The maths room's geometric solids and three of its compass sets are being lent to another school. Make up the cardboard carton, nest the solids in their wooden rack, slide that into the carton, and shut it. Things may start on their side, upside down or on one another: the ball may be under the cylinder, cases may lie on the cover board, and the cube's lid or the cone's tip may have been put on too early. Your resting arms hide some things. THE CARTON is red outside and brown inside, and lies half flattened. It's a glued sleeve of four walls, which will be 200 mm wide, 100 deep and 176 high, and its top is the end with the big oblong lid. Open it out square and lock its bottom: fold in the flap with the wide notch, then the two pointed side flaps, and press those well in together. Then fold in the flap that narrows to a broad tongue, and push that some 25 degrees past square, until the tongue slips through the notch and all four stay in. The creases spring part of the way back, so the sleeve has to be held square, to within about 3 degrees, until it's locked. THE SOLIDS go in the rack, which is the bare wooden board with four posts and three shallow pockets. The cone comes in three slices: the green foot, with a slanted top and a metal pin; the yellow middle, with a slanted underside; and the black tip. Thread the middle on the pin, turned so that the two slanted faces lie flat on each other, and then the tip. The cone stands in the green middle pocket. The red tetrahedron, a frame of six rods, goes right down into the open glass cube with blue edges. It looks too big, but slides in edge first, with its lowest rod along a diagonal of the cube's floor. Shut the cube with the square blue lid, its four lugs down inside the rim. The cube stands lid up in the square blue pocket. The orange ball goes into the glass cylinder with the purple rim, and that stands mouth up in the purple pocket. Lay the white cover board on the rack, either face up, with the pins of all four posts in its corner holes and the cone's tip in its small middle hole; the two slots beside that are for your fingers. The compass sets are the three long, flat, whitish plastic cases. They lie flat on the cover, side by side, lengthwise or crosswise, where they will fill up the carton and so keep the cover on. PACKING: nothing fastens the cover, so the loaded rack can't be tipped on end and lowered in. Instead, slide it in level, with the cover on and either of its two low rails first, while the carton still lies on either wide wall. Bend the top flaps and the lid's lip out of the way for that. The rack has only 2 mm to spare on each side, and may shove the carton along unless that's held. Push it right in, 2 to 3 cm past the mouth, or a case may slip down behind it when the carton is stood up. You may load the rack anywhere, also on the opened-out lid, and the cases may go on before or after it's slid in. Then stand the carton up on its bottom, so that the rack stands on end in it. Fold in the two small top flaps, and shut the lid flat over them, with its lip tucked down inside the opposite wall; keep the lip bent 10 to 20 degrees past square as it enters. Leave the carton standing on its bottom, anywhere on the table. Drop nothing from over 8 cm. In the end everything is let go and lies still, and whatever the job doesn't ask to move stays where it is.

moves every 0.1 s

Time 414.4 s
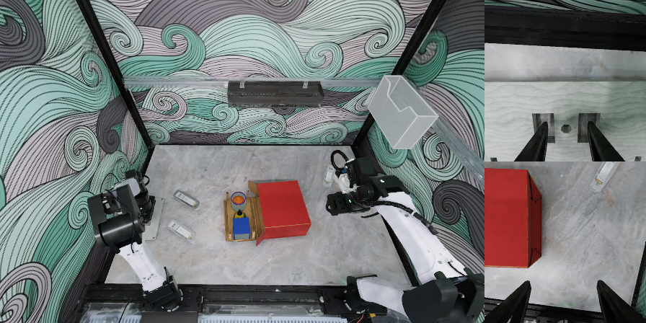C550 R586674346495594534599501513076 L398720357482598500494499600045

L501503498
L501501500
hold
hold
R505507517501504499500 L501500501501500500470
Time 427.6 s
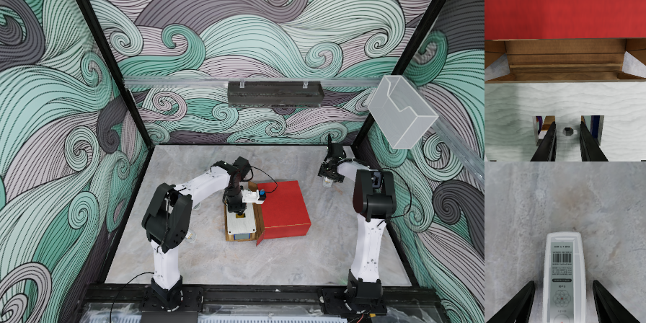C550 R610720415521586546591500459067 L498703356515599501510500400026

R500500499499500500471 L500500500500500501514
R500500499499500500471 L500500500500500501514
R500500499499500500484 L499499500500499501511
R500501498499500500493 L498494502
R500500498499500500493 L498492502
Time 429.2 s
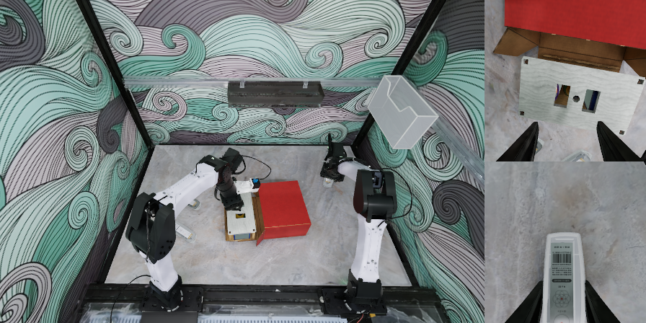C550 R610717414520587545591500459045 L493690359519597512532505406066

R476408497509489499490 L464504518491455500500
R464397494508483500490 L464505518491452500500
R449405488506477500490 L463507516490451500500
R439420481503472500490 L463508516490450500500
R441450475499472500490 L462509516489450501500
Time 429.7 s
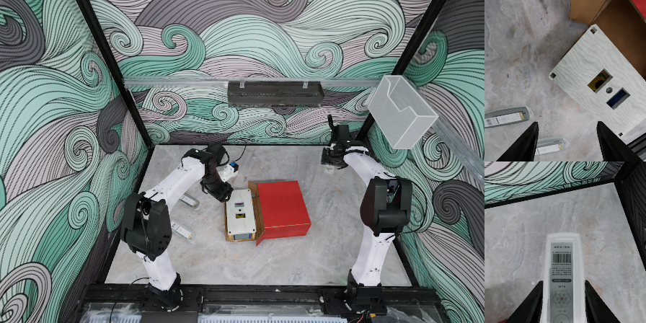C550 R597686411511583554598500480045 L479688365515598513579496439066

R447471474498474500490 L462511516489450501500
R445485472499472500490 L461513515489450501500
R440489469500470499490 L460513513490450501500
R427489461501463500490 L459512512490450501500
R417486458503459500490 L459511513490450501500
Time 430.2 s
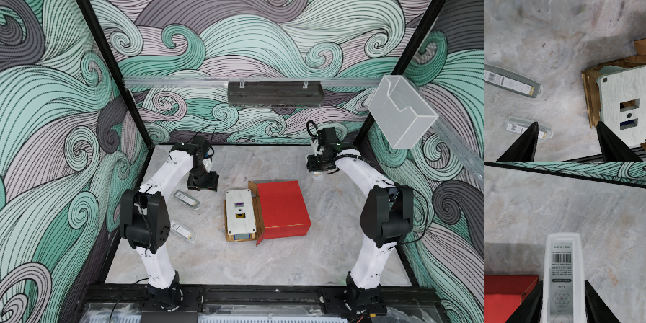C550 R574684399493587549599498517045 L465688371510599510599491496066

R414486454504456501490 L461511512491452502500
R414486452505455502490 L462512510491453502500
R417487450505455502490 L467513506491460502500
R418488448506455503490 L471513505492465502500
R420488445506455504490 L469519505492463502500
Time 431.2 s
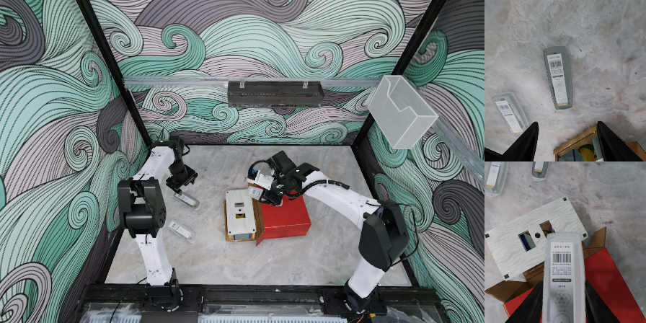C550 R519683362454586524539495592045 L442697379503600503560495580066

R453495457505470507490 L489544502497487503500
R446500450504466508490 L492530503498493503500
R446504450504467508490 L493519502499496503500
R451509455503470508490 L493517500498497503500
R467518471500479505490 L494517498497498502500
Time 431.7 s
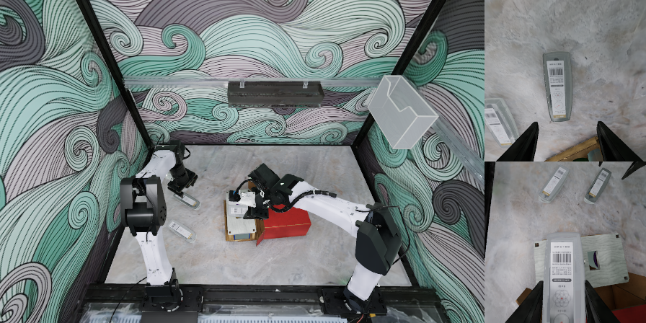C550 R501684344445583507500492600045 L441703380503600504552495585066

R480525484497487502490 L493517496496498502500
R488531491495493499490 L494516496496499502500
R492535493493496497490 L495511496497499502500
R493524493495497499490 L497505498
R494511494497497502490
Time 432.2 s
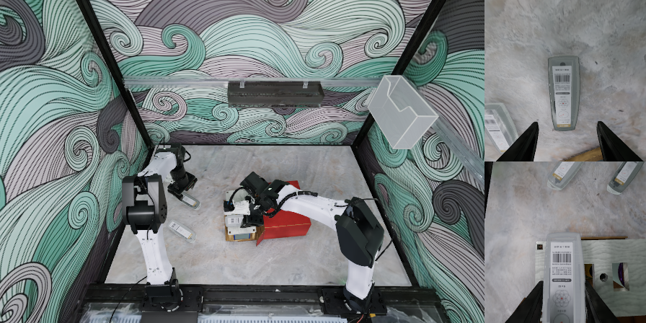C550 R499697342451587499494498600045 L439708379501600501551499586066

R493500495499497504490
R493497495499497505490
R493497494499497505490
R493497494499497505490
R495498495499498504490
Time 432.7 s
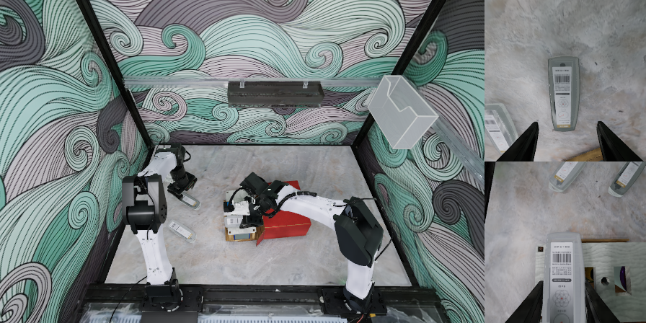C550 R498697342449586498492498600045 L439708379500600501551499586066

R497497496
R498496497
R499496499
R499496499
R500496499
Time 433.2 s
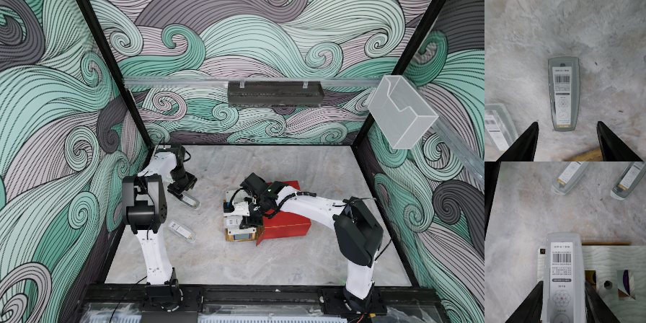C550 R497697341447585496491499600045 L439708379500600501551499586066

R500496499
R500497500
R500497500
hold
hold
hold
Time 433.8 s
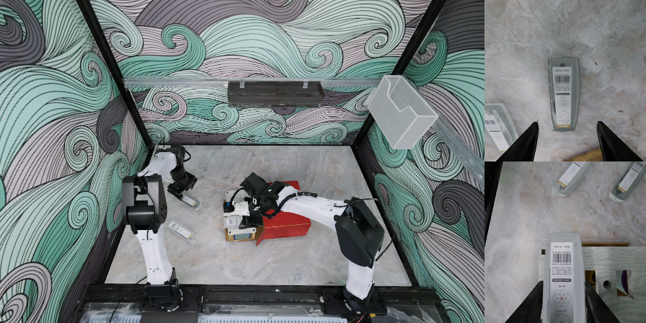C550 R497696341447585497491498600045 L439708379500600501551499586066

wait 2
R501503500499500501490
R501505500
R501507500
R501508501498500501490
R500506502
R500506502
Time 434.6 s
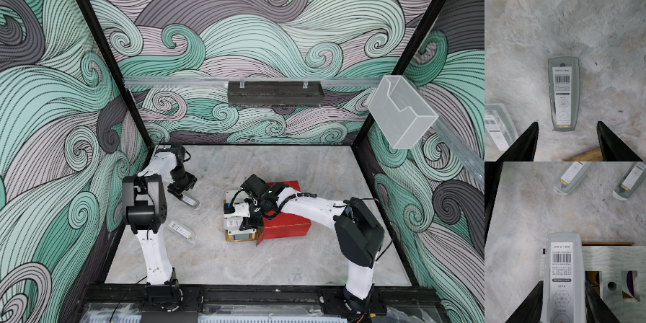C550 R497698340446584496491499600045 L439708379500600501551499586066

R500507501
R500507501
R500506501
R500505501
R500505501
R500505501
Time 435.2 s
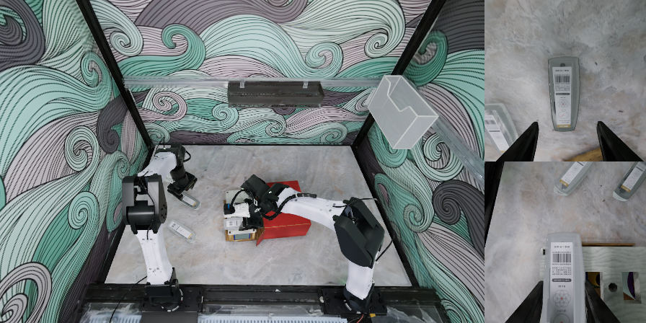C550 R497698340446584495490499600045 L439708379500600501551499586066

R500505501
R501505501
R501506501
R502506501
R501505501
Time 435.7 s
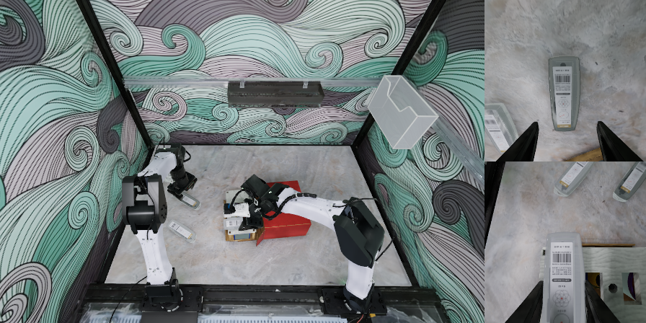C550 R497698340445584495490500600045 L439708379500600500551499586066

R501505501
R500503500
R500502500
R500503500
R500502500
R500502500
R500502500
R500502500
R500502500
R500502500
R500502500
R500502500 L499509500
R500502500 L497519499
R500502500 L497527499
R500502500 L497531499
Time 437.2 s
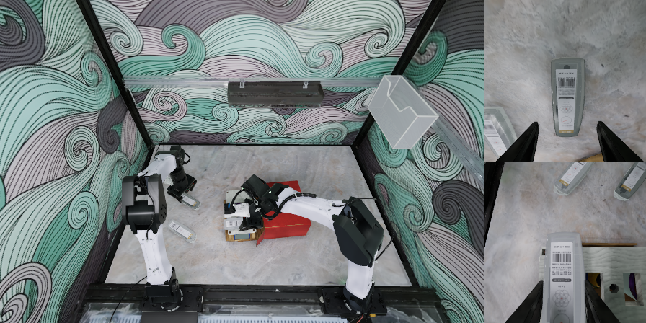C550 R497699340445584495490500600045 L438711378500600500550500586066

R500502500 L498532502
R500502500 L500533504
L500528503
R500502500 L500521502
L500514501
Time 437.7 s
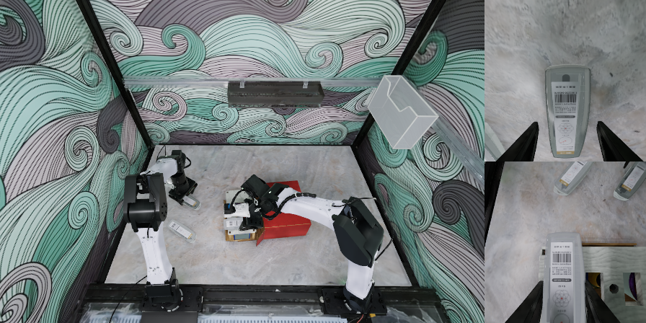C550 R497699340445584495490500600045 L438717379500600502550499586066

L500512500
L500512498
L500512497
L500511497
L500508498
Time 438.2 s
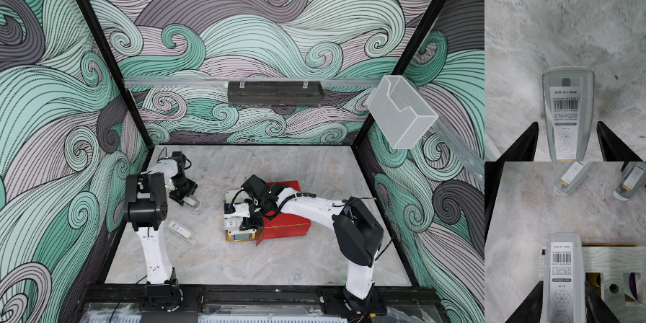C550 R497699340445584495490500600045 L438719379500600501551499586066

L500503500
hold
hold
hold
hold
R500501500500500499514 L500499500500500500471
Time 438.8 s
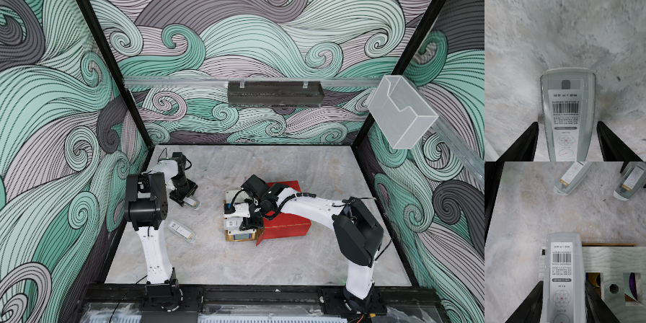C550 R497699340446584495490500600046 L438720379500600501551499586060

R501500500500500499514 L500499500500500500471
R501498500500500499511 L500499500500500500485
R501494500 L500500500500500500494
R500481500503501502500 L500500500500500500494
R500468500505501505500 L500499500500500500494
R506451502508503507500 L500500500500500500504
R512435503510506510500
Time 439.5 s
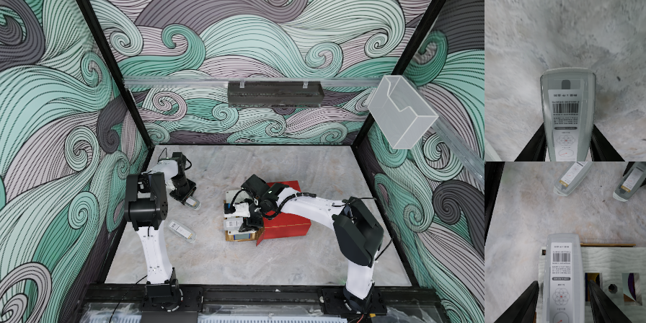C550 R497696340444583496490498600058 L438720379500600501551499586045

R538439508506519505500 L500486502503500500500
R563456513500531499500 L500472504506500500500
R583476516494541493500 L504451504509505500500
R590486514491545491500 L509431504512510501500
R590488509490546491500 L521420501511523501500
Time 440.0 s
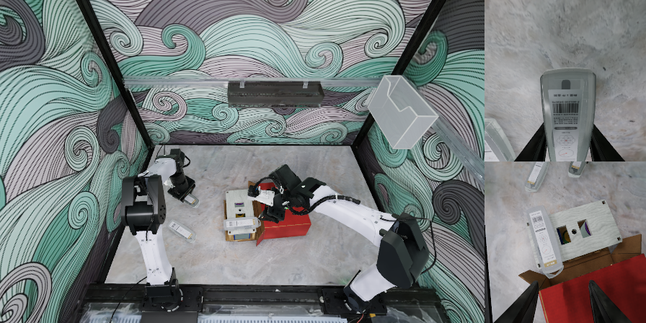C550 R521683347447583517528498596058 L438711379500600506555495583045

R590485506491547492500 L531419499508534502500
R591485502491547492500 L537440493504539503500
R592486498491547492500 L535461487500539503500
R592488493491547493500 L529479483499536503500
R591489490491547493500 L527484487500534503500
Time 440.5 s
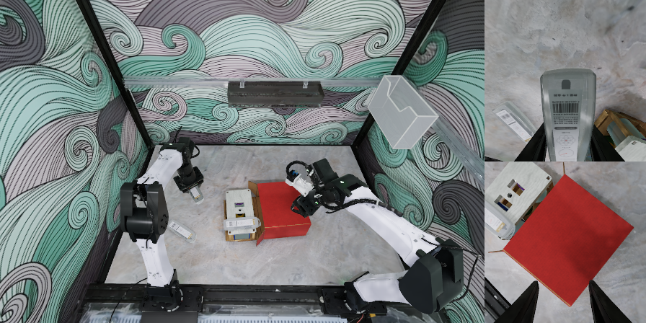C550 R554678351469589532576503565058 L450696377501600508585495552045

R588490486492546493500 L532483490503539503500
R584490484492545493500 L538483489504544503500
R572490482494539494500 L541484487505548503500
R562489482495534495500 L540485485504549503500
R539489485498522496500 L539487484504550503500
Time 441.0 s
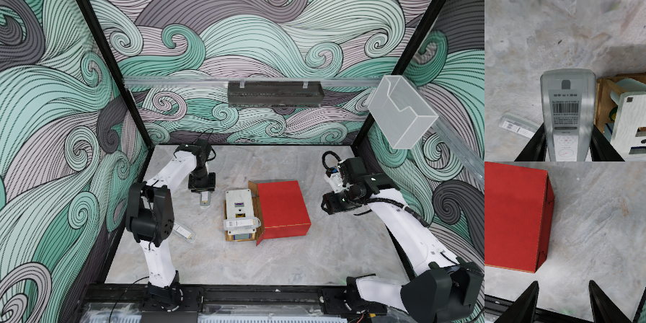C550 R582677348490594532598503521058 L465695372502600507600498500045

R522488489500513497500 L538487485504550503500
R510488492502507498500 L538488484505550503500
R506487495503504498500 L538487483505550502500
R506487496504504498500 L538487483505551502500
R505487496504503498500 L538486484505551502500
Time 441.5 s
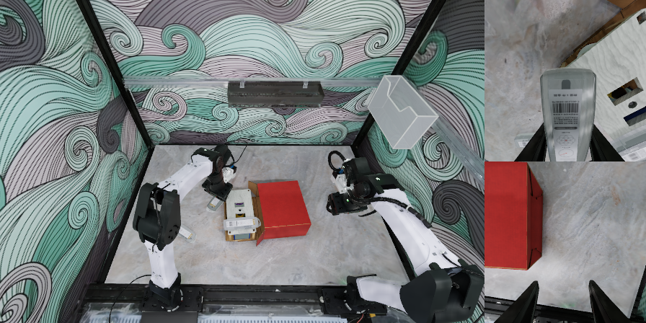C550 R585677347494595531599502514058 L480695366502600506581501442045

R505488497504503498500 L538487483506551502500
R503492498502502499500 L538487483506551502500
R502498499 L536487484506549501500
L534487486506547501500
L528489490505539501500
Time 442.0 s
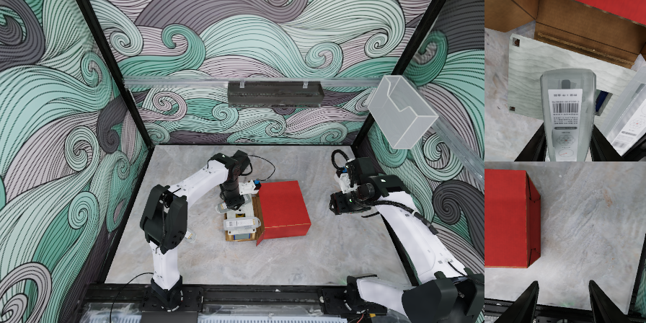C550 R586674346496594534599500512058 L493695358503600505533504406045

L523491493504532501500
L515502497500521502500
L508513499497512503500
L504513500497506503500
L504506500499503502500
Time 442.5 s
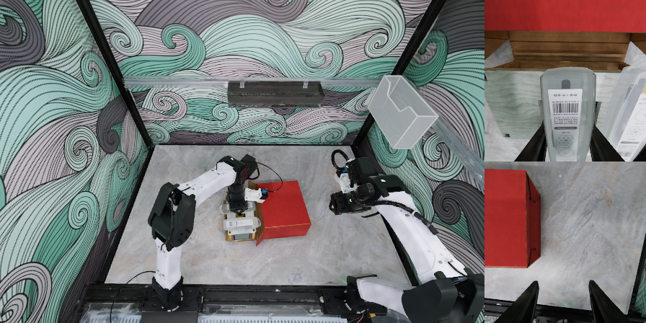C550 R586674346496594534599500512058 L496699356500600502512502401045

L504497501
L505494501
L505494501
L505494500
L505494500
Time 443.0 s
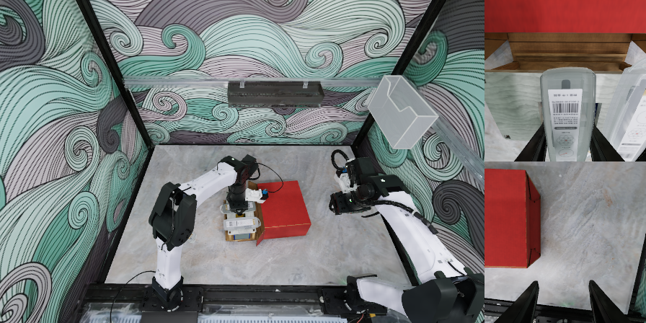C550 R586674346496594534599500512058 L497699356499600503511503401045

L503495501
L502496501
L500497501
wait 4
L500501500499501499500
L500503499498502500500
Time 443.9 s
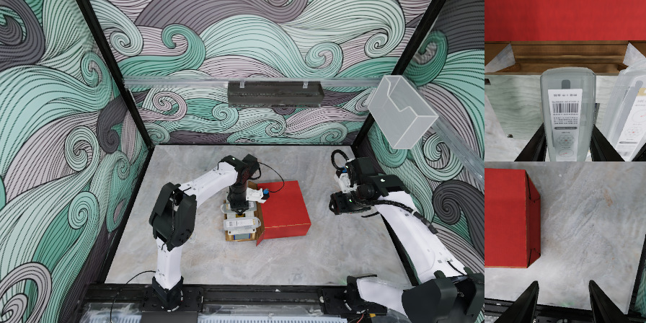C550 R586674346496594533599500512058 L497698357500600503510503401045

L500505499
L500507498
L500508498497500501500
L500509498497500501500
L500509498497500501500
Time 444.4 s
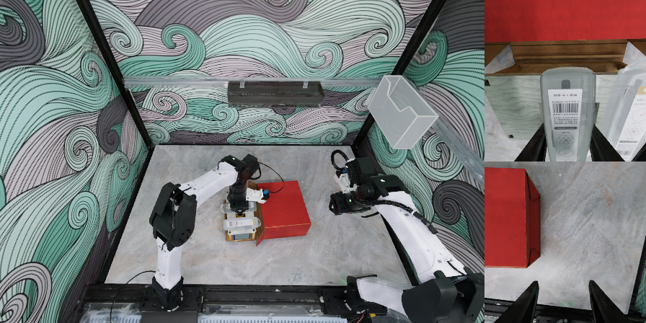C550 R586674346496594533599500512058 L497698356500600503509503400045

L500509499
L500508499
L500507499
L500507499
L500507499
L500506499
L501504498
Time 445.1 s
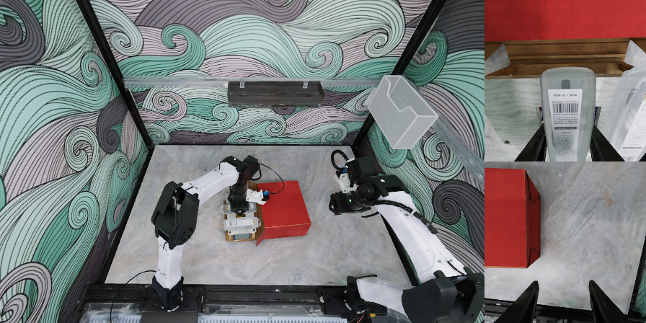C550 R586674346496594533599500512058 L497700356498600501509501400045

L501501499
hold
hold
L501500499500500499514
L500500499500500499514
L500500499500500500510
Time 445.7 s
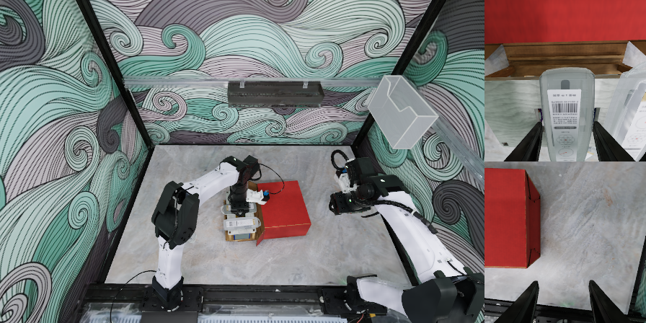C550 R586674346496594533599500512058 L498700356499600500509501400057

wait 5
L500487500503500498500
L500474501507499495500
L497459501511497492509
L495447500514495490509
L485458498510483492505
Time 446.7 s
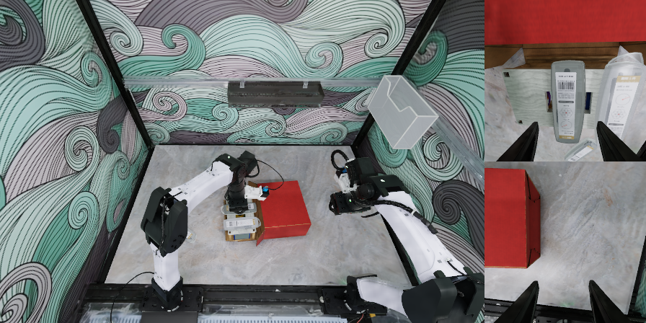C550 R586674346496594533599500512058 L497689356506599510511509401066

L475477498505470495500
L465495496500459498500
L461501496498453499500
L461498496499450498500
L461494496501449498500
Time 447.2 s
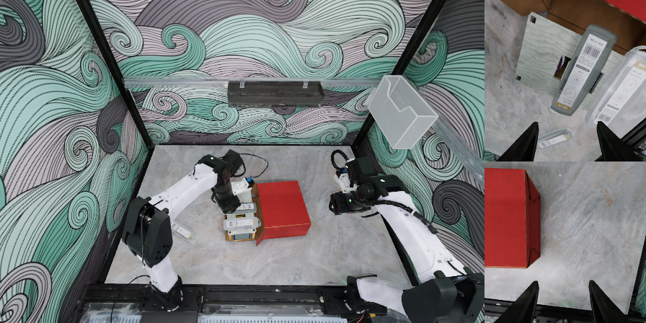C550 R586674346496594533599500512058 L486687353505599511555507417066

L459494494502448498500
L459495493502448499500
L459496492502448499500
L459496493502447499500
L458497491502447499500
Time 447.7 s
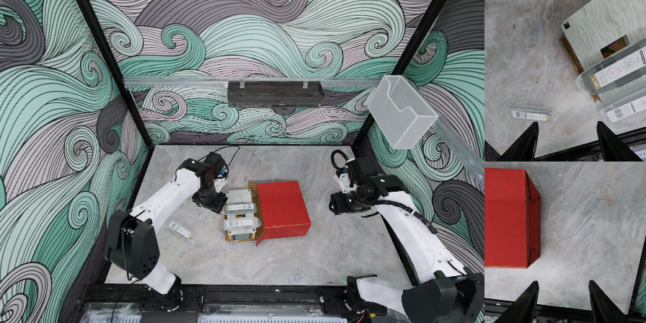C550 R586674346496594533599500512058 L472686351500599512593504464066

L458497490502447500500
L458498489502448500500
L459498488502448501500
L461498488503451501500
L464498488503454502500
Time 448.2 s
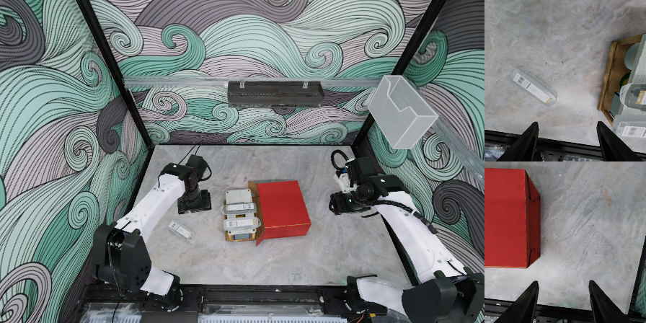C550 R586674346496594533599500512058 L458686347496599511597502523066

L468499489503460502500
L471499490502464502500
L468511488503461502500
L464522486503457503500
L464539487504457503500
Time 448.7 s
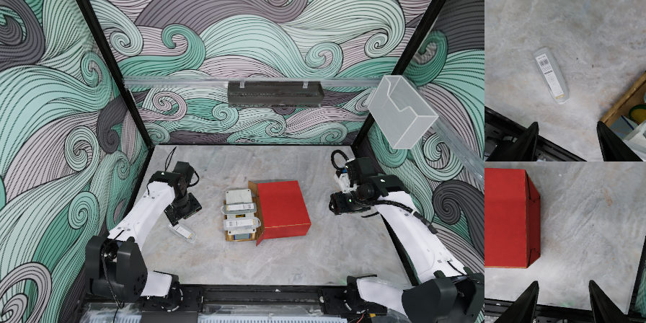C550 R586674346496594533599500512058 L447691341492599507576502565066

L468548493506460503500
L476546502507471503500
L483540510508480504500
L489522516508489504500
L491511514507493504500
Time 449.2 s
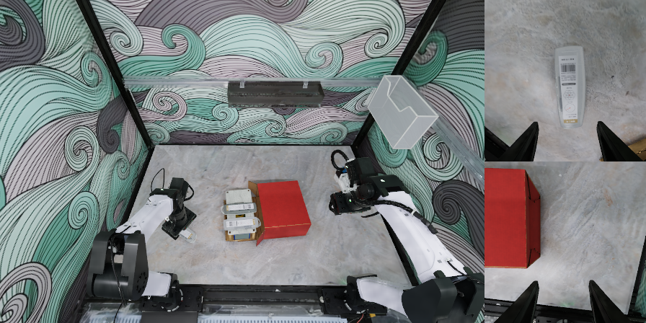C550 R586674346496594533599500512058 L442707339490599506554501584066

L491503510505495504500
L491501506503496504500
L491501502502497504500
L492501501501497504500
L493501500500498504500
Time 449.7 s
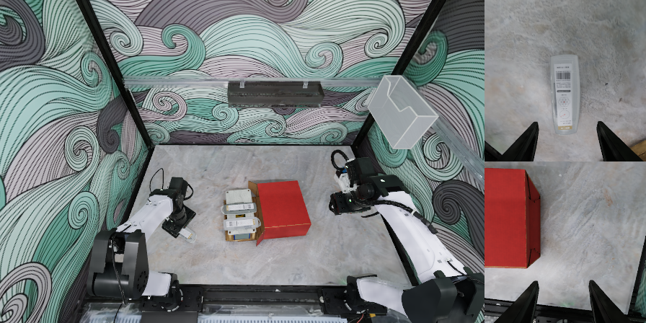C550 R586674346496594533599500512058 L441708341488599509552498585066

L495500500500498503500
L497500499
hold
hold
hold
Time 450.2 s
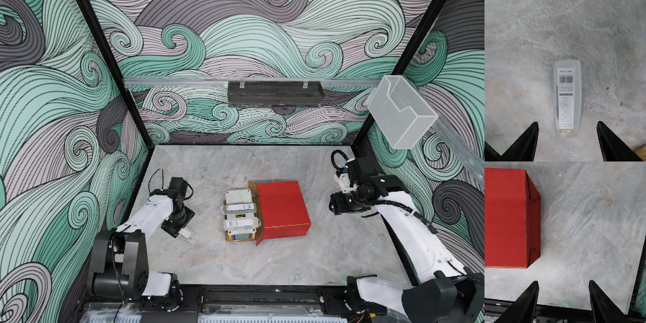C550 R586674346496594533599500512058 L439707341485598509551499586066

hold
L499511500
L498520502
L497526503
L498525507
L498522510503501499500
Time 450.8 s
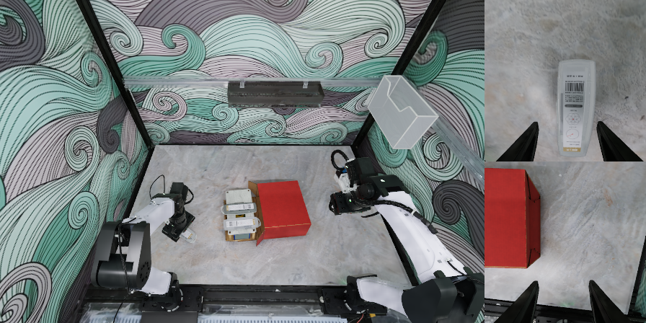C550 R586674346496594533599500512058 L438716340485599506549502587066

L498521510503502499500
L499514509503502499500
L501506508503503499500
L502500508503503499500
L502499506502503499500
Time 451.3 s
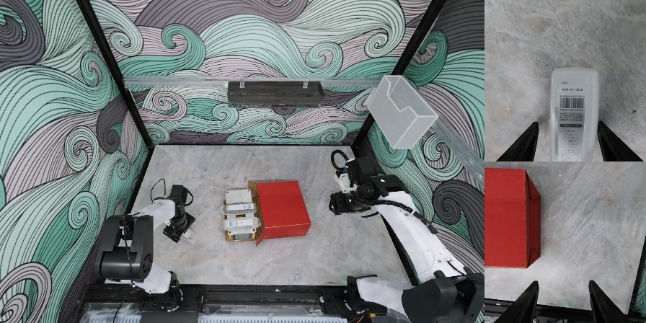C550 R586674346496594533599500512058 L437720342485599508549500587066

L502500503
L502500502
L502500502
L502500501
hold
